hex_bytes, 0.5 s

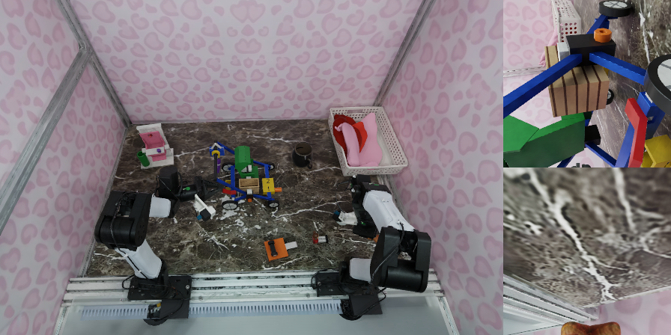R 409 911 334, 42 89 -17, 47 -6 88, 23. L -119 872 493, 93 21 31, -20 98 -7, 0. Camera 986, 0 83 55, 100 0 0

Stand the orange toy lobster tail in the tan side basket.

9E87A258878E9FF998FFF800800800800800800FFF
